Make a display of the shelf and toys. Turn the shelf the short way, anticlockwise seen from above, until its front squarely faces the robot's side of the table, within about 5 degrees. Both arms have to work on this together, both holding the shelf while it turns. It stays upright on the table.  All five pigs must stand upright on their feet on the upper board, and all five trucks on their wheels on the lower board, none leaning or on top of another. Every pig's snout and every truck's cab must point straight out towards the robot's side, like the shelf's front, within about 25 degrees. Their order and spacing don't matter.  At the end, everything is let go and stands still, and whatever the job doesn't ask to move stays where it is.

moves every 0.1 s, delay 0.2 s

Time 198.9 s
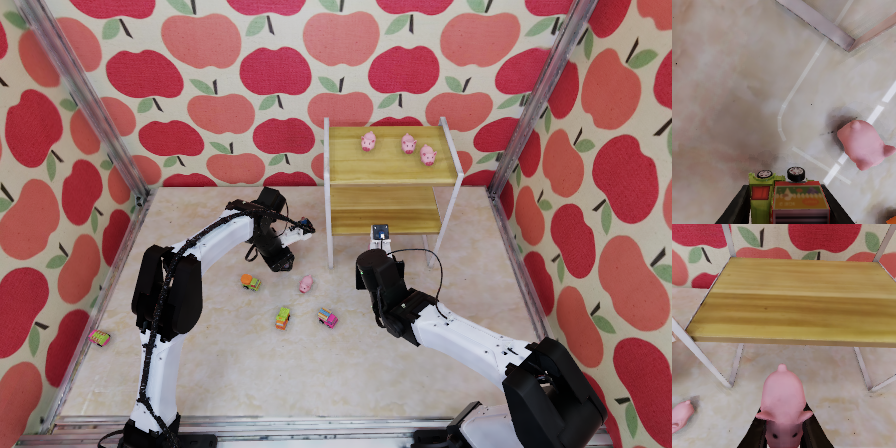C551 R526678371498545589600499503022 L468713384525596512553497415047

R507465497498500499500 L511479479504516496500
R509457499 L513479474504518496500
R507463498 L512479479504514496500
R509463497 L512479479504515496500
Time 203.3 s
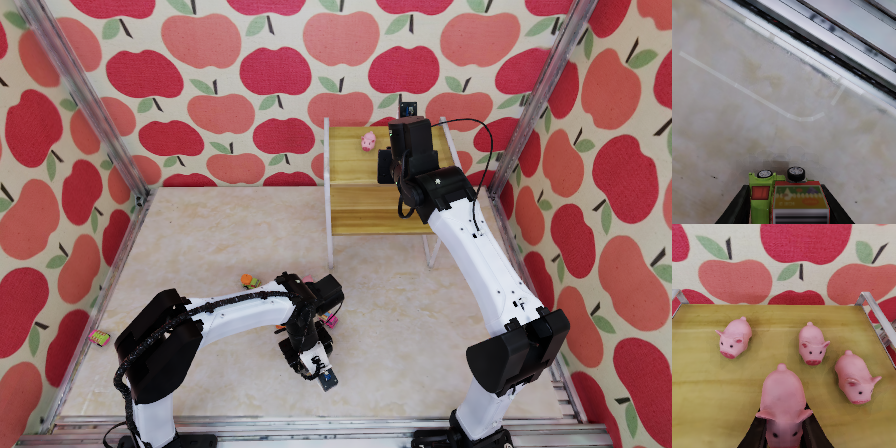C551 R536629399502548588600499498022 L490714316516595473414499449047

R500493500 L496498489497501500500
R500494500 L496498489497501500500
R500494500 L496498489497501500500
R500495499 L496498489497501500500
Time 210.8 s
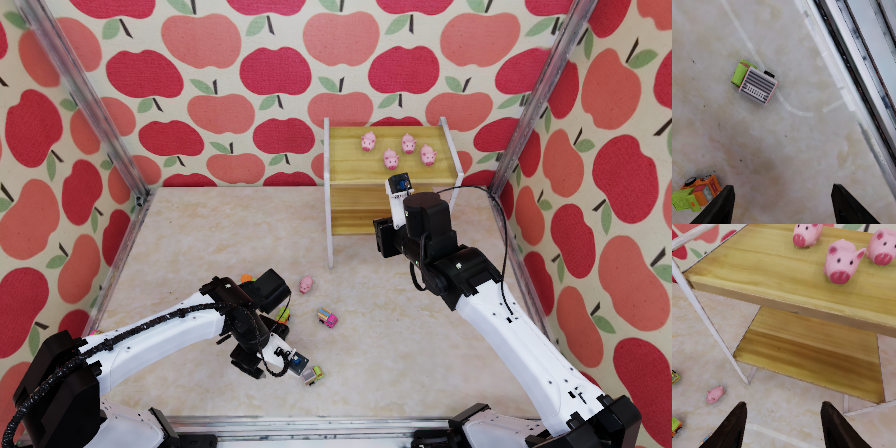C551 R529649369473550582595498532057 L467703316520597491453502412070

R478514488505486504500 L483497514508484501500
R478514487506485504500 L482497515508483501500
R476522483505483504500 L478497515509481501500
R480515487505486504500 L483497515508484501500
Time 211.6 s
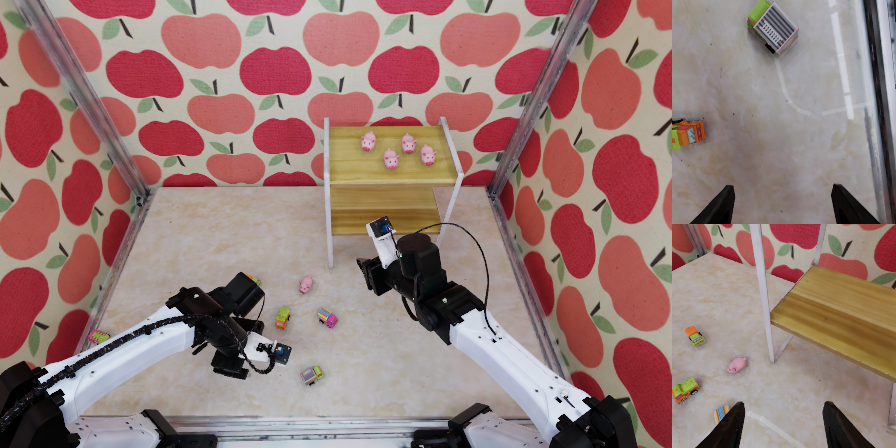C551 R521669361455550574586500552057 L457703317520598501477506403070

R478514486505485504505 L483497515508484501500
R478516488505485504506 L482497515508483501500
R476528484504483504500 L479497515509480501500
R479523486503485503500 L483496515509484501500
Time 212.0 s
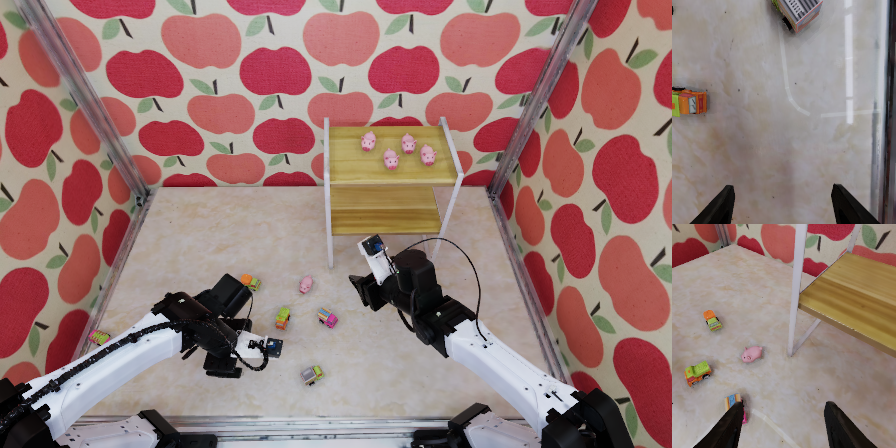C551 R516679357445549568578500563062 L451703318520598507493509401070

R479521487503485504500 L483496515508483501500
R477518487505484504500 L482496516508482501500
R476526484504483504500 L479497516508480501500
R480521485503485504500 L482497514508484501500
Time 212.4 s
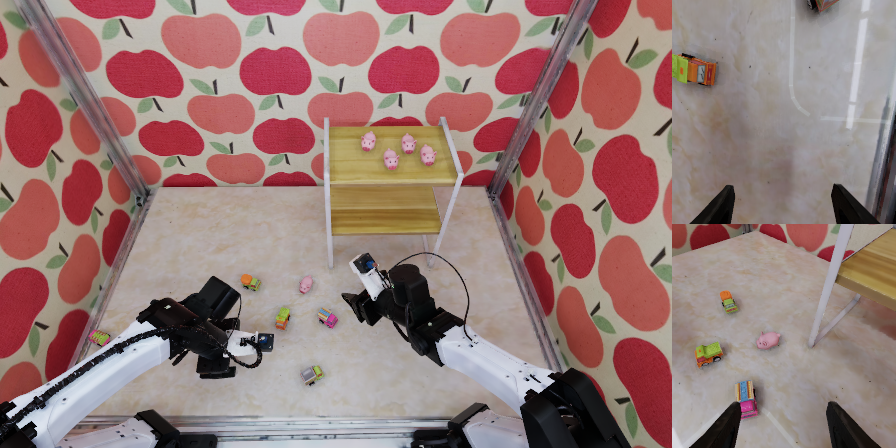C551 R512689353438550561571501571062 L447703319519597512505511401070

R481519487504485504500 L481496515509482501500
R480518488505484505500 L479496515509481501500
R480523487504484505500 L478496516509480501500
R484527488503486504500 L474495517510476501500
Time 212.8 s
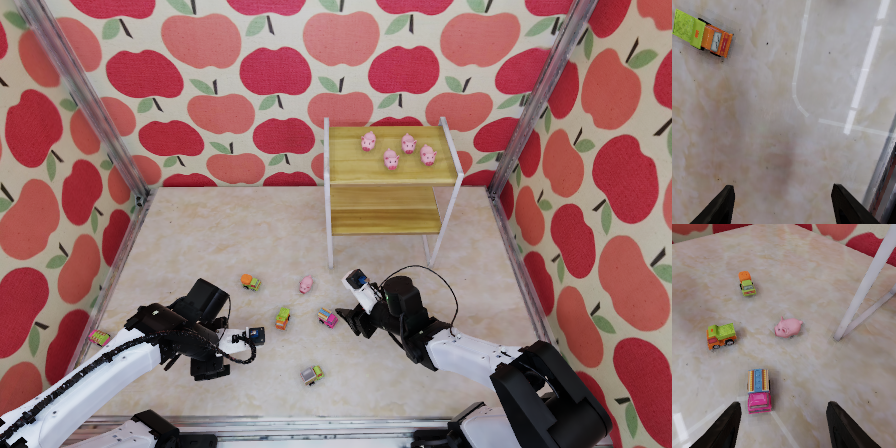C551 R508700350432550553562501579062 L443703319517597517519514403070

R487524491505489505500 L472496517510473501500
R489510495505492505500 L468495517511471501500
R491498496505494505500 L467495518511470501500
R491487498506495505500 L467494518512469501500
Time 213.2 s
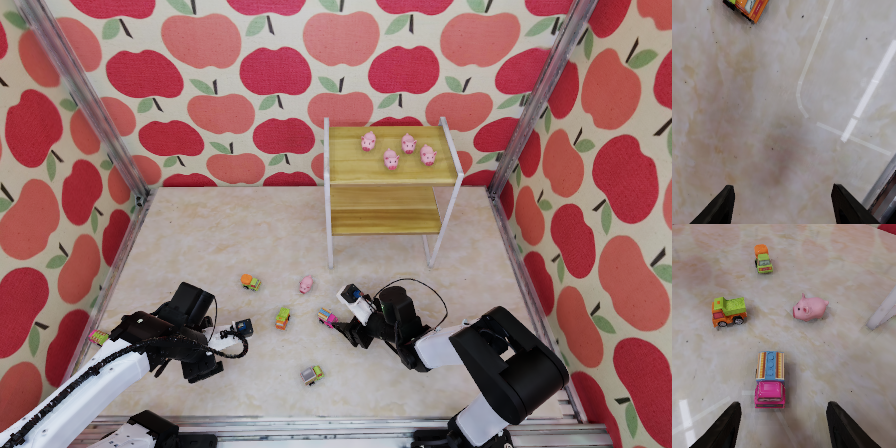C551 R506713347427551546554502584062 L436703320513596524539517409070

R493489497504496504500 L467494518512469501500
R494493495502496503500 L466494518512469501500
R495495494501496503500 L465493519512469501500
R496496494500496502500 L465493518512469501500
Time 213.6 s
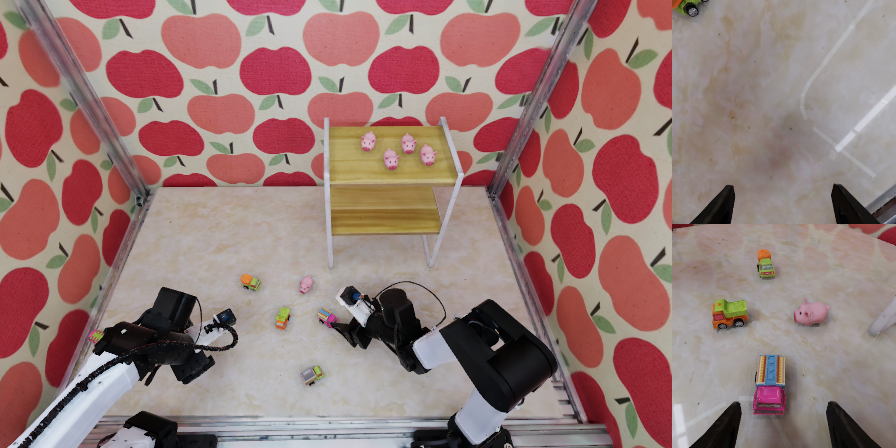C551 R505712348425547547553500585062 L427703322506594532564521426070

R496497493500496502500 L466493518513469501500
R496498493499496502500 L465492518514469501500
R496498493499496502500 L464492518514469501500
R496498493499496502500 L463491518514469501496
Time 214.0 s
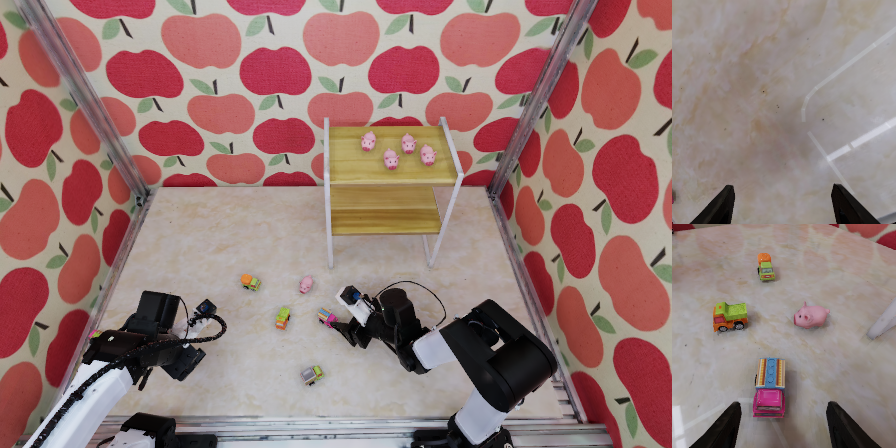C551 R504712348425547547553499585062 L418703323497593538582524448070

R497498493499497502500 L463490518514469502500
R497498493499497502500 L463490518515469502500
R497499494500497501500 L462489518516469503500
R497498495 L460489517516468503500
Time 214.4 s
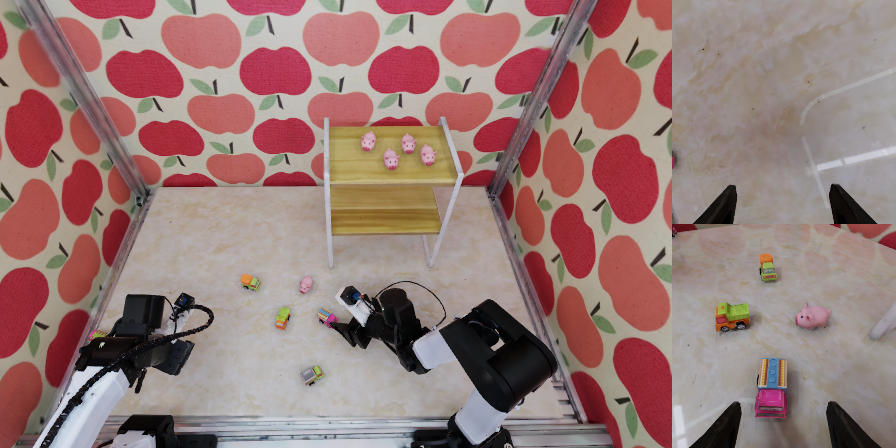C551 R504712348424546546552500585062 L410704325488590541593525473067

R497498495 L459488517516468503500
R497498495 L459487517517468503500
R497498495 L458488517517469504500
R498498496 L458488516517469504500
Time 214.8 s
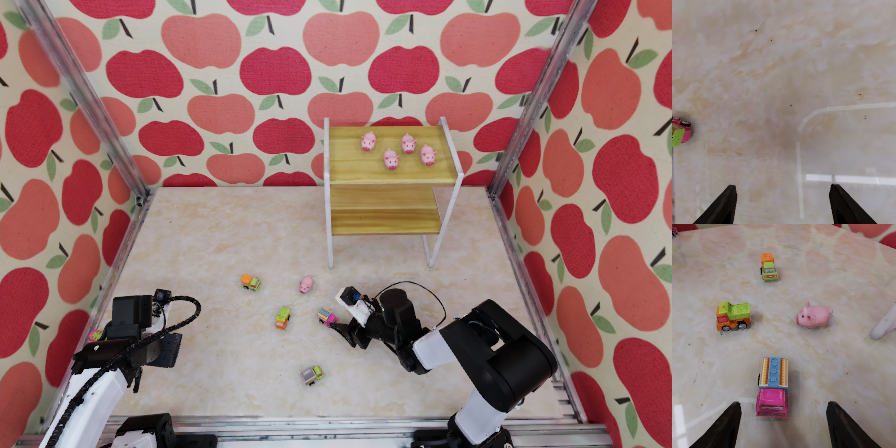C551 R504712348424546546552500585062 L402704326478587543597525498067

R498498496 L456487516517469504500
R498498496 L456486516518469505500
R498498496 L455485515518469505500
R499498497 L455485515519469506500
